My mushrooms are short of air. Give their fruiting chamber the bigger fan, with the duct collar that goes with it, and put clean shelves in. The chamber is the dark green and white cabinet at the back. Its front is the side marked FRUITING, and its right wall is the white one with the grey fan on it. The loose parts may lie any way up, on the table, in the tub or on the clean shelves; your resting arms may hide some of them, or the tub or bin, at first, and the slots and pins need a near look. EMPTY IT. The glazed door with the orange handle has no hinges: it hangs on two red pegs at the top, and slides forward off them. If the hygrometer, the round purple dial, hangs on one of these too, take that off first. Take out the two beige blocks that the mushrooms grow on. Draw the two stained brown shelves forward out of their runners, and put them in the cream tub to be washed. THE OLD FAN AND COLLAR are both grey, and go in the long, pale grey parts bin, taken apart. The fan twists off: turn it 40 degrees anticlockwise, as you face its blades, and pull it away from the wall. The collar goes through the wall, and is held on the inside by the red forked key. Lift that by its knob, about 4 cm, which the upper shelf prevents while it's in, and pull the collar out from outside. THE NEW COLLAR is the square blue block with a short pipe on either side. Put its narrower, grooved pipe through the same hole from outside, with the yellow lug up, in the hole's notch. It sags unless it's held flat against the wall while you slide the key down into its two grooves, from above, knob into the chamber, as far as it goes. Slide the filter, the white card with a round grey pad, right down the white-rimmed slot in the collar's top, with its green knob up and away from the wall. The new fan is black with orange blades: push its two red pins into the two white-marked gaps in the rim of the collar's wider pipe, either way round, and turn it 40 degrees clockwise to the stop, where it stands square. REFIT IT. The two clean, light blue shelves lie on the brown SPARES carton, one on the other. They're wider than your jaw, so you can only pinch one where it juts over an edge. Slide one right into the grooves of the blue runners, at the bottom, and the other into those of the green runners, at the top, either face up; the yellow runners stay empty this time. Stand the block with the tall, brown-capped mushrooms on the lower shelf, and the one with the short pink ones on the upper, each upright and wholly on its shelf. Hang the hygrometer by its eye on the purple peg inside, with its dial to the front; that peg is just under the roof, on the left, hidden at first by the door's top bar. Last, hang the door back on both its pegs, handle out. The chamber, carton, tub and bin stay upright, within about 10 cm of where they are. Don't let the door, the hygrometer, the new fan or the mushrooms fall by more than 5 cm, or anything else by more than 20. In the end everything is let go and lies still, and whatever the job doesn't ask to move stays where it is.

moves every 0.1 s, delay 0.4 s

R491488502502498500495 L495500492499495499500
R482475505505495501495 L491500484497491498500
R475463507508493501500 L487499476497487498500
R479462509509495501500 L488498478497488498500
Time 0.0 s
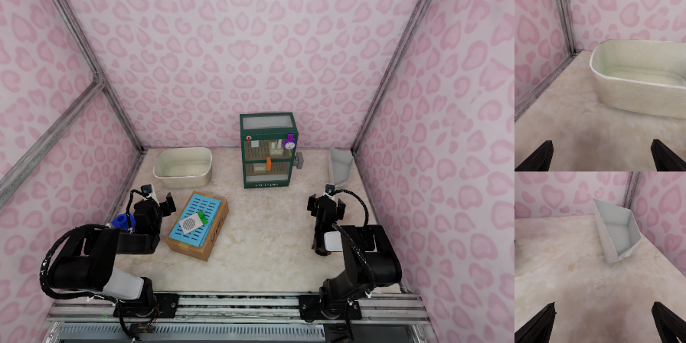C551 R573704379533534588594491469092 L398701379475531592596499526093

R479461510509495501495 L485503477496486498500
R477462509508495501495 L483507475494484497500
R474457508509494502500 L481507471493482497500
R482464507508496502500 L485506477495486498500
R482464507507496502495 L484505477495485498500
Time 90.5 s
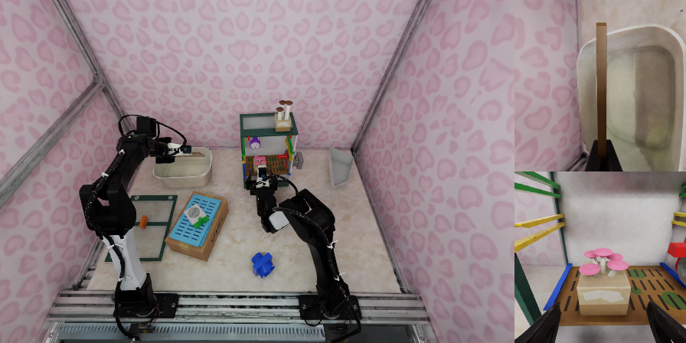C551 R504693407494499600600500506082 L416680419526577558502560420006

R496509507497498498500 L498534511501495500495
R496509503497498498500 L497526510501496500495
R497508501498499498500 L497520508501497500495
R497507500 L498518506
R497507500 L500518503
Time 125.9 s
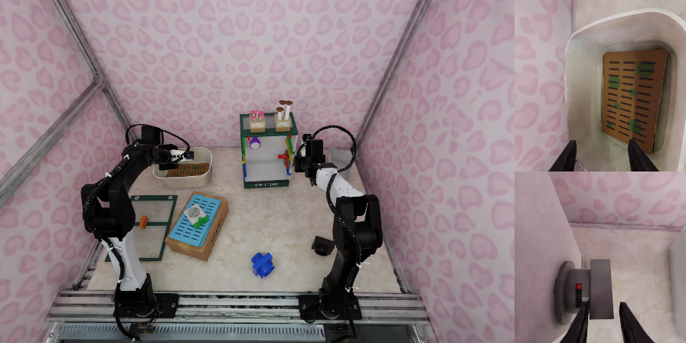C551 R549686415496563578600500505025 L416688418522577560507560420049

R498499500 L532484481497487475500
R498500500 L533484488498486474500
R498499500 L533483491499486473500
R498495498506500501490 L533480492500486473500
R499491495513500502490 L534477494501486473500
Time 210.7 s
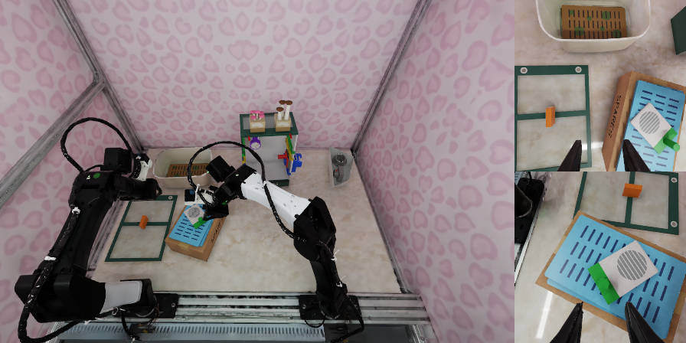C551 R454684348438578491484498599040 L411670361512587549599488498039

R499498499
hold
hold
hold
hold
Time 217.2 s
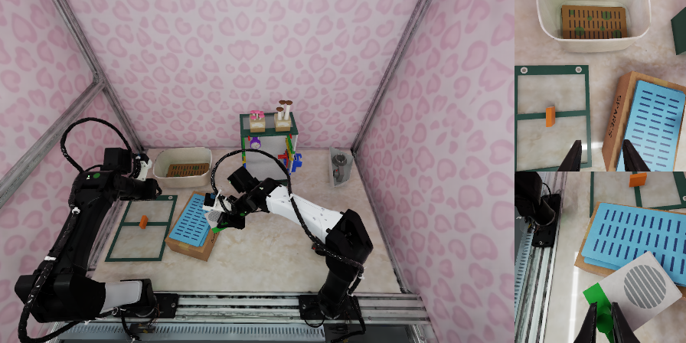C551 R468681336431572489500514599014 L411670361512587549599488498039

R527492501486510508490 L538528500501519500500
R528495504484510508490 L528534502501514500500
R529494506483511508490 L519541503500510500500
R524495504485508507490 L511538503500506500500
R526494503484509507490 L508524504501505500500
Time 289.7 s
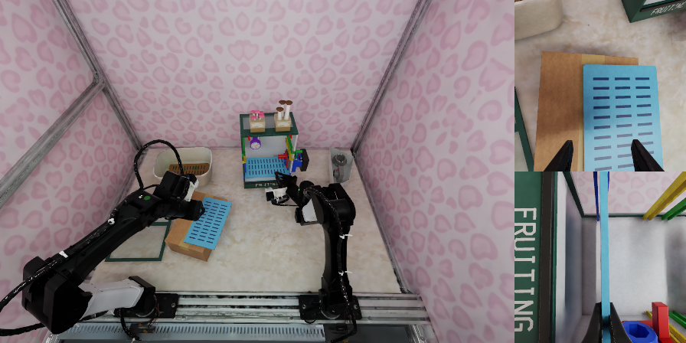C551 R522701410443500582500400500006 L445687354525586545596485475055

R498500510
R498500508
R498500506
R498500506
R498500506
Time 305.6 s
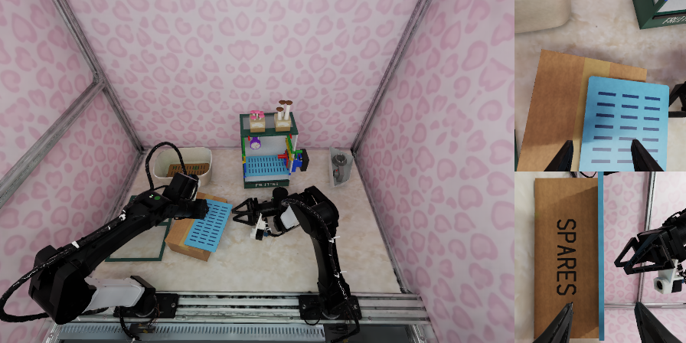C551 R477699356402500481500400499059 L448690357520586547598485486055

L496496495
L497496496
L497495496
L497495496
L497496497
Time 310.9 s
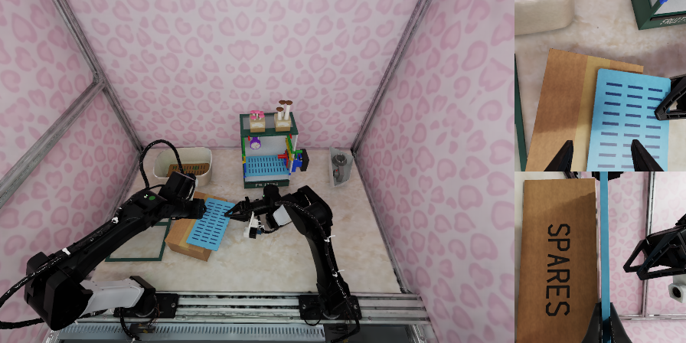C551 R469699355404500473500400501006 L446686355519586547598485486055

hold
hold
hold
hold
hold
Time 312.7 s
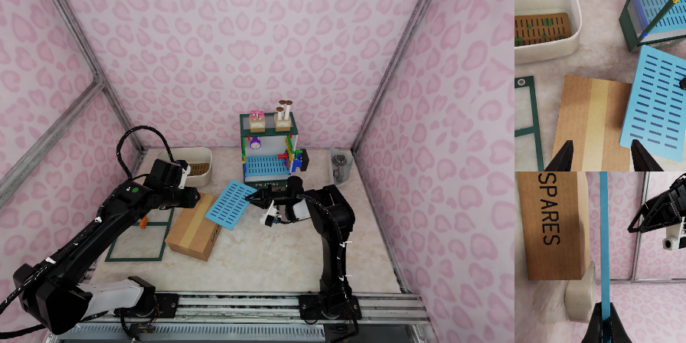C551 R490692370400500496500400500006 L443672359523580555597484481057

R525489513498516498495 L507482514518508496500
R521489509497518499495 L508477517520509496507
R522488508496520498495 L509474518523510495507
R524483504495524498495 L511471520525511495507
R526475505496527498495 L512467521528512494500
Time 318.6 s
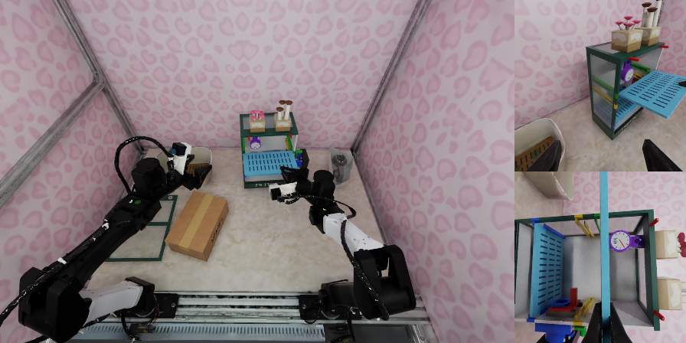C551 R523662384441511580499401512006 L454647378557517580581500442077

R501501499
R501502498501503500494
R501502498501503500495
R501502498
R501502498
R501502498
R501502498
R501502498
R501502498
R501502498
R501502498
R501502498
R504503499501503500495
R506503499501504500495
R506503499501504500494
R506503499501504500495
R506503502501504500495
R505502505501504500495
R504503506
R503509504
R502513504
R502512503
R502515501
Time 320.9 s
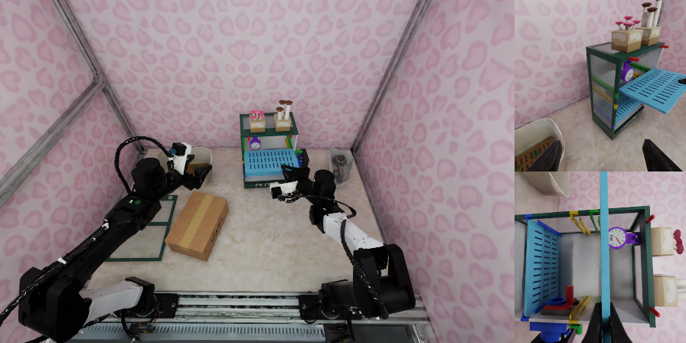C551 R524661385443508581500400510006 L454647378557517580581500442077

R501517500
R500518499497501500495
R501518502497501499495
R502517504
R502515506498501499495
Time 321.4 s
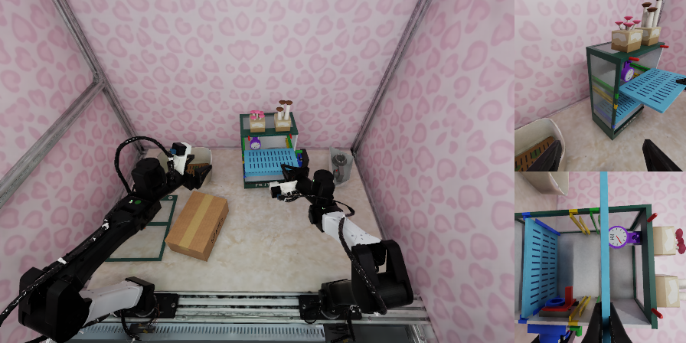C551 R524662386443507582500400509006 L454647378557517580581500442077

R502513508499501499494
R503510507
R503506508501501500495
R502506508
R502506508
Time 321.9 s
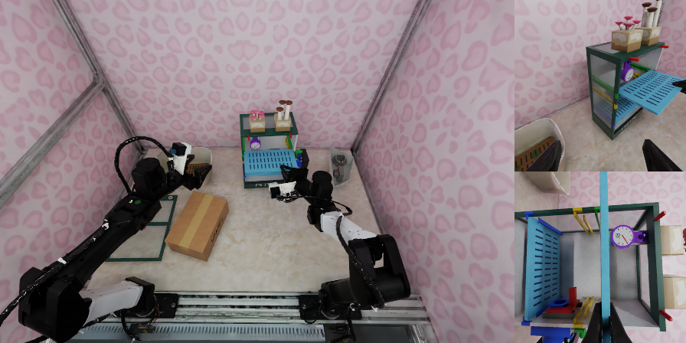C551 R523665388443507582500400509006 L454647378557517580581500442077

R502505508500501500495
R502505510
R502505509500501499495
R502504510
R503504510500501499495
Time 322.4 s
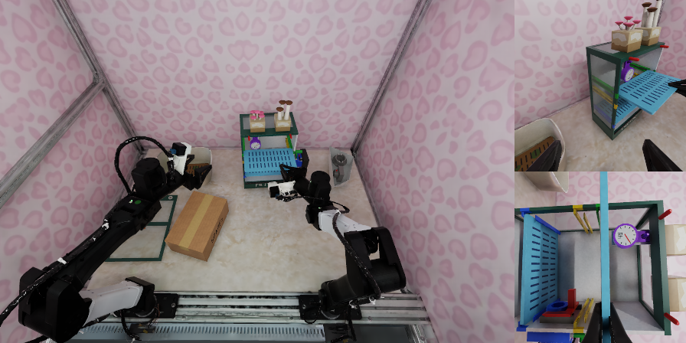C551 R523666390443505582500400506006 L454647378557517580581500442077

R503504509
R503504510
R503504510500501500495
R502504510
R502504510501501500495
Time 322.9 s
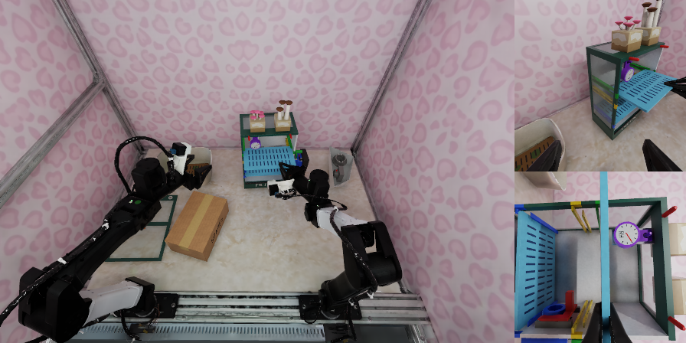C551 R522666393443503582501400505006 L454647378557517580581500442077

R502504510
R503503509
R503503509
R502503510500500499495
R502503509
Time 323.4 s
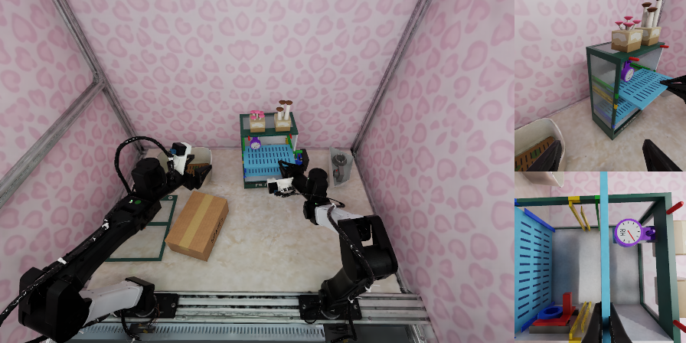C551 R522667396443502582501400503006 L454647378557517580581500442077

R502503510501500499495
R502503510
R502503509
R502502509
R502502509500500499495
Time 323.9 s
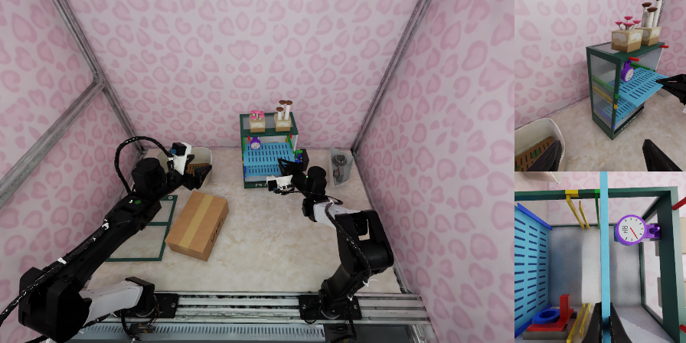C551 R522667399444501583501400501006 L454647378557517580581500442077

R502502509
R502502509
R502502509
R502502509
R502502509500500499495
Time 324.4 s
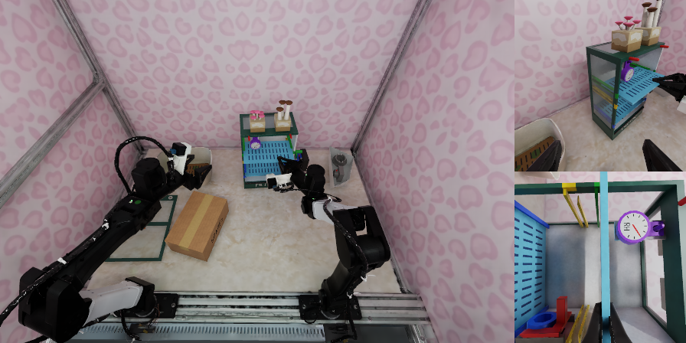C551 R522667402444500583501400500006 L454647378557517580581500442077

R502502510
R502502509
R502502509501500499495
R502501510
R501501509
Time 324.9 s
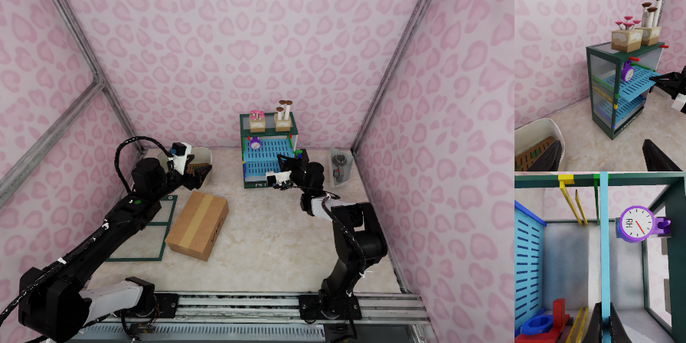C551 R522667404444499583501400500006 L454647378557517580581500442077

R501501509
R501501509
R501501509
R501501509
R501500510
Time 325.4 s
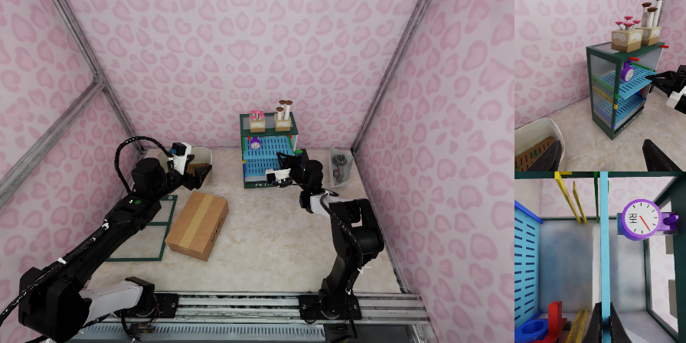C551 R521667407444499583501400499006 L454647378557517580581500442077

R501500509
R501500508
R501500508
R501500508
R501500509
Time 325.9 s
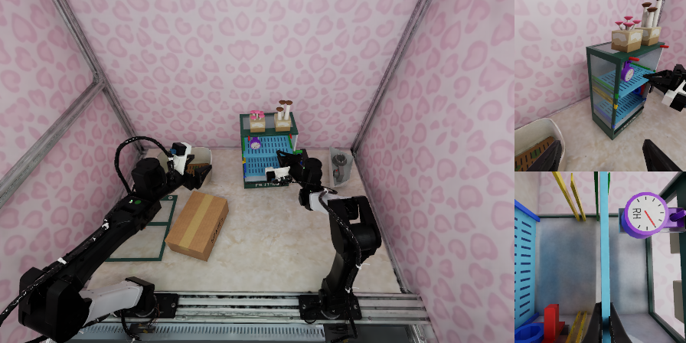C551 R521667410444498583501400499006 L454647378557517580581500442077

R501500508
R501500508
R501500506
R501500505
R501500503
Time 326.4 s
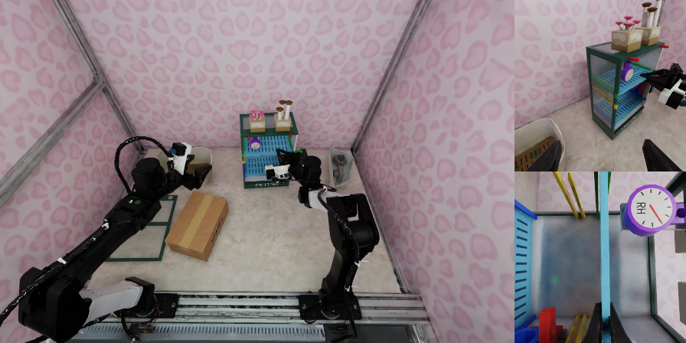C551 R521667412444498583501400499006 L454647378557517580581500442077

R501500503
R502500503
R502500503
R501500503
R501501502
R501501501
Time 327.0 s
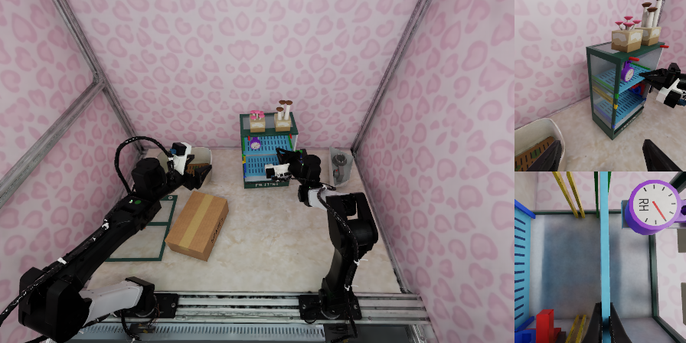C551 R521667414444498583501400499006 L454647378557517580581500442077

R502501501
R502501501
hold
hold
hold
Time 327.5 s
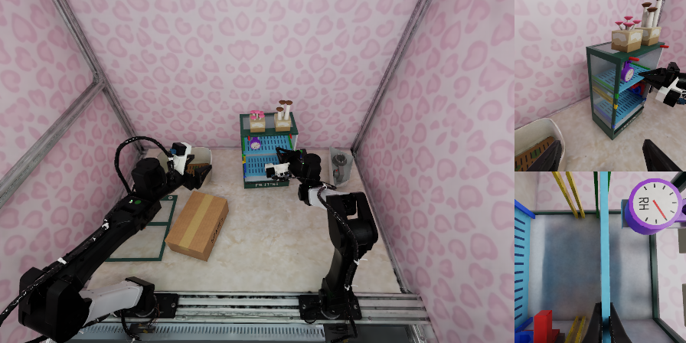C551 R521667414443499582500400499006 L454647378557517580581500442077

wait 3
R500501500500500501529
R500501500500500501529
R500502500500500501520
R499505499
R499507499
R499508499
R500508493
R502507487
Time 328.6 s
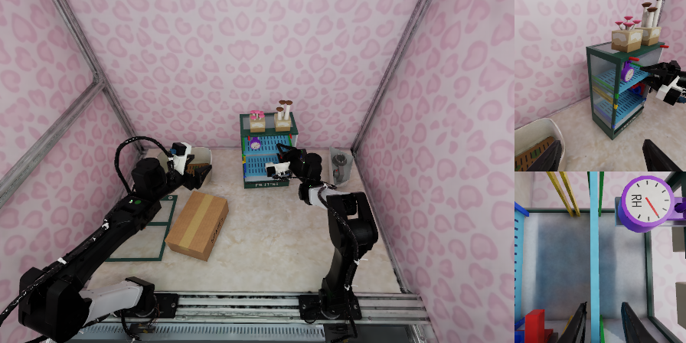C551 R521665414444497582501400496033 L454647378557517580581500442077

R504507482
R505502479
R507491472
R509488465
R510483464500501506500
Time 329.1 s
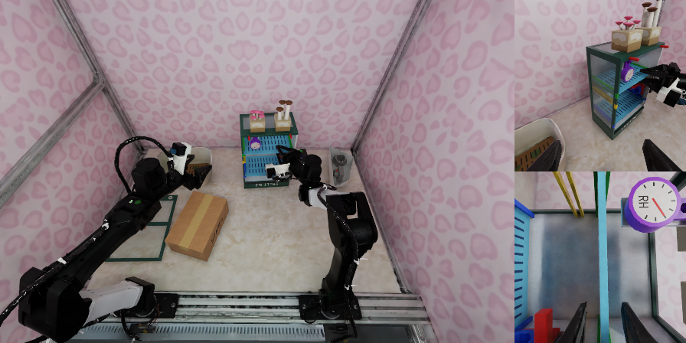C551 R522668413444499583501400499033 L454647378557517580581500442077

R510478465497502512500
R509474474494502519507
R507473480492502523507
R508476487490503525508
R509479488488503526505
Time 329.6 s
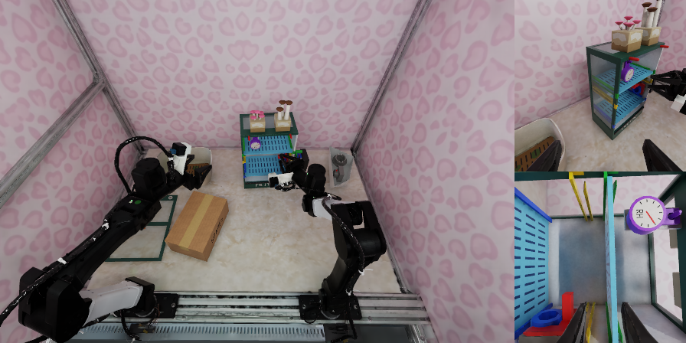C551 R524669403444500583503400502033 L454647378557517580581500442077

R511479490487504527506
R512479491487504527500
R512482493485503527506
R512485495484503527505
R511485497484503527507
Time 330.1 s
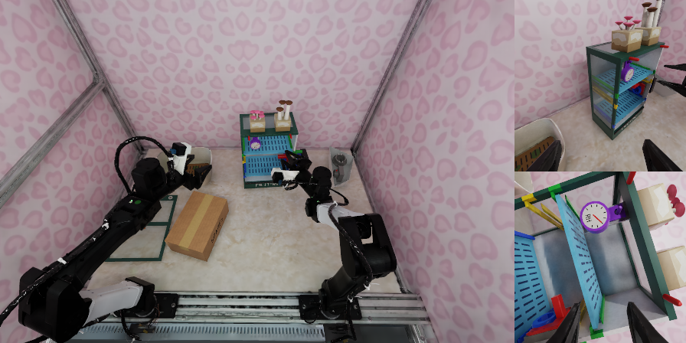C551 R527659398448492585530405510045 L454647378557517580581500442077

R509482499484503527505
R508478500485503527506
R506474501486504527500
R504474501486505527506
R502476501486505526505
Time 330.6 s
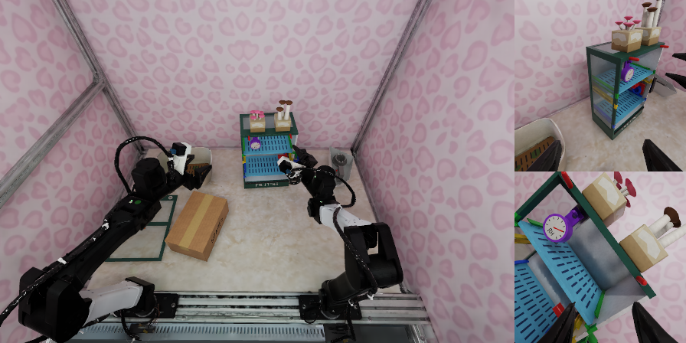C551 R530653397454489588559422521055 L454647378557517580581500442077

R498478500486505526506
R496478499486506526500
R494478499486507526506
R494477498486508526505
R494477498486510526506
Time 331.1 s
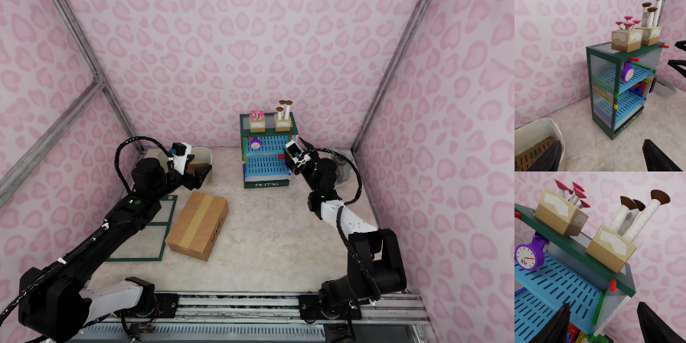C551 R532645399463489592582449527065 L454647378557517580581500442077

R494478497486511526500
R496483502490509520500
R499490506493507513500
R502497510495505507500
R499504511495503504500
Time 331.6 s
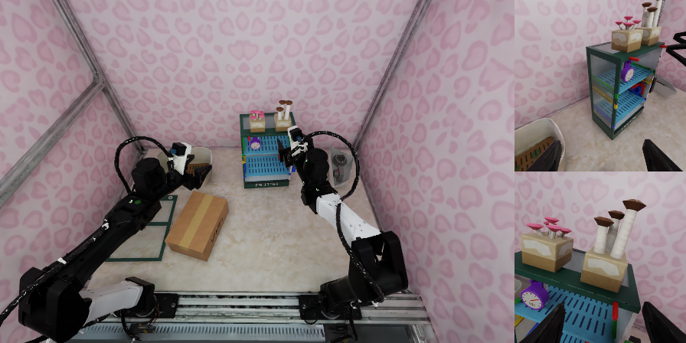C551 R527638400473493596595481526074 L454647378557517580581500442077

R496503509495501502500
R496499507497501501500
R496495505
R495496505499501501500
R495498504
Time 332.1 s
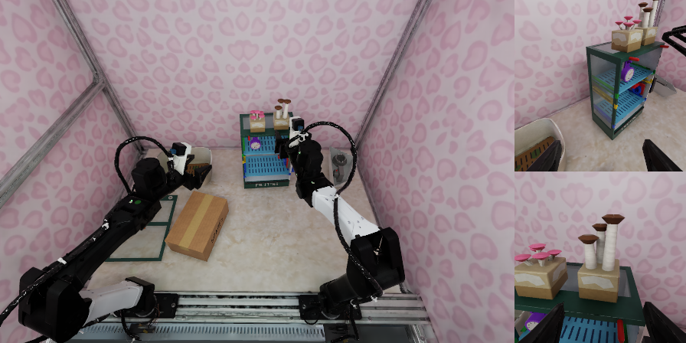C551 R526634404480496598598498519075 L454647378557517580581500442077

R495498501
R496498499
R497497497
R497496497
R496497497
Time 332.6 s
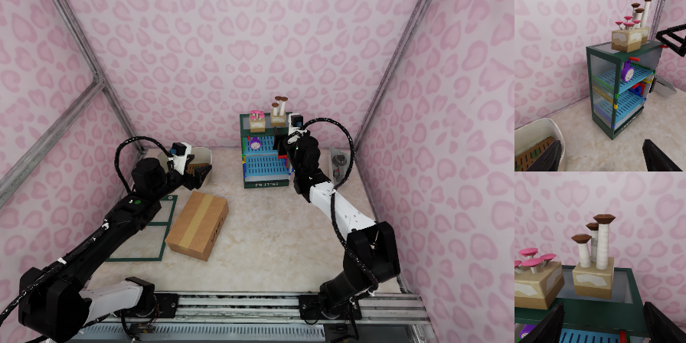C551 R526634407482496598598500518075 L454647378557517580581500442077

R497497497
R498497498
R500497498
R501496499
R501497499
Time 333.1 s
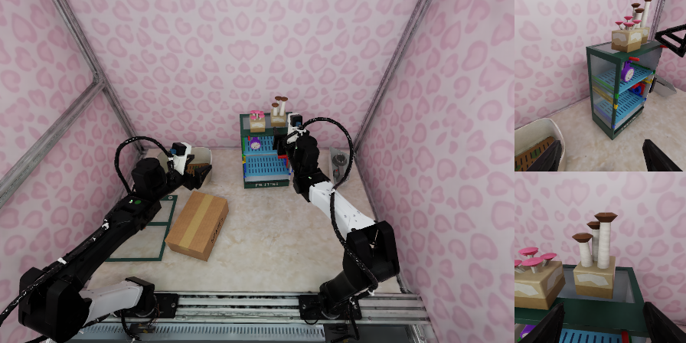C551 R525634407482497598598500518075 L454647378557517580581500442077

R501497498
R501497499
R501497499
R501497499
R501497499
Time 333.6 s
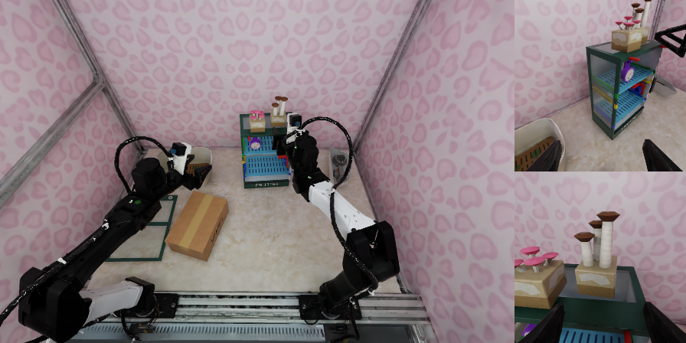C551 R525634407482498598598500518075 L454647378557517580581500442077

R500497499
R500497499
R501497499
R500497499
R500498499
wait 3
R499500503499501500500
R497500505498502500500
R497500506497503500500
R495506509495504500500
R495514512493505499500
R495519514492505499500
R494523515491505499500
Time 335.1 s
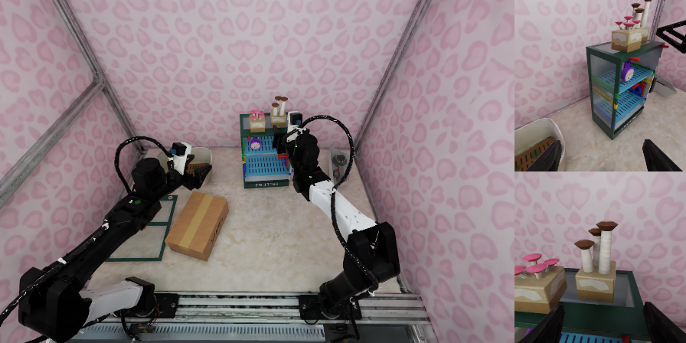C551 R525630407483496598598500517075 L454647378557517580581500442077

R494523515491505499500
R495521514491504499500
R495521514491505499500
R495521514491505499500
R494521513492505500500
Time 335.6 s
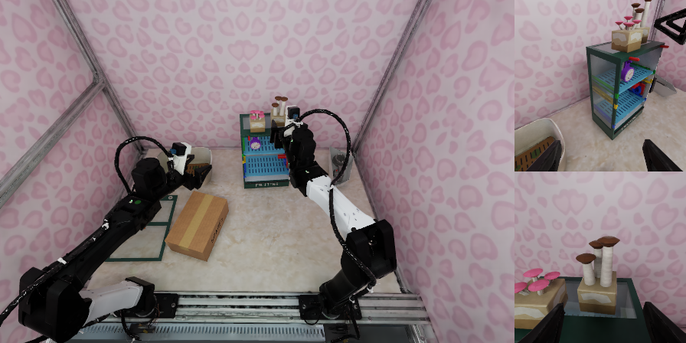C551 R524627409487497599599500513075 L454647378557517580581500442077

R494523514492504500500
R495523514492504499500
R496521514492504499500
R497521514493503499500
R498521514494503500500
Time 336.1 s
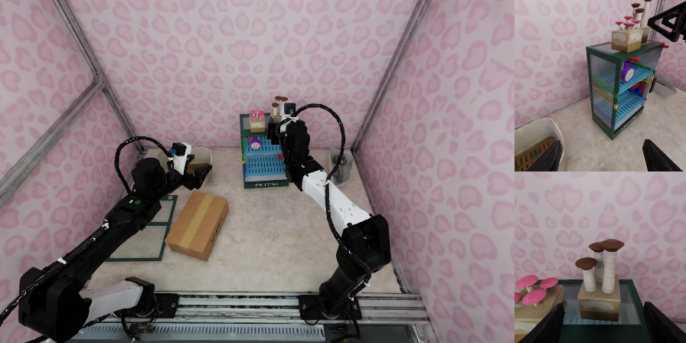C551 R522627411492501600600501508075 L454647378557517580581500442077

R498521515494502500500
R498521516494502500500
R499520516494501500500
R499520515495501499500
R498520515495501499500
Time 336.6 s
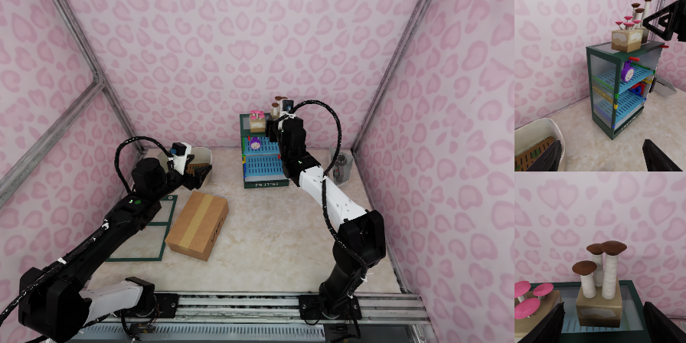C551 R522627414495503600600501505075 L454647378557517580581500442077

R499520516495501499500
R499520516495501499500
R500521516495501499500
R501521517495501499500
R501521517495501499500
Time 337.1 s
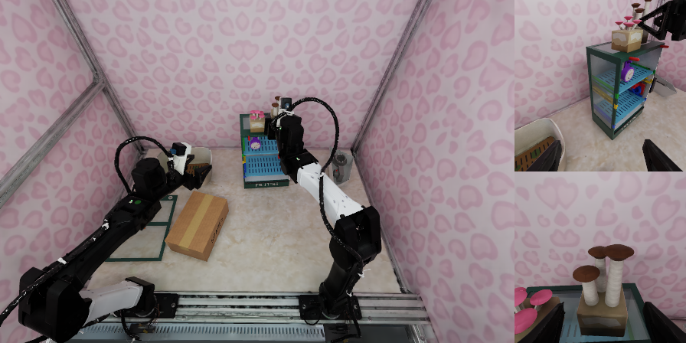C551 R521627417496504600600501504075 L454647378557517580581500442077

R501521514495500499500
R500521511495500499500
R499520509495500499500
R499520509495500499500
R499520509495500499500
